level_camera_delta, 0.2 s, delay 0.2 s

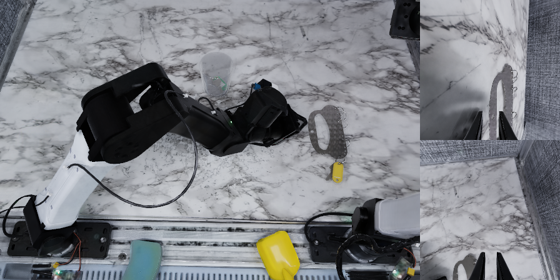R 375 468 501, 13 76 64, 98 -1 -18, 13. L 210 689 412, 79 48 37, 52 -85 -1, 19. Camera 707, 0 88 47, 100 1 0

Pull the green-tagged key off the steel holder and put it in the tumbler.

R500500500500500500501 L473419487502500493501
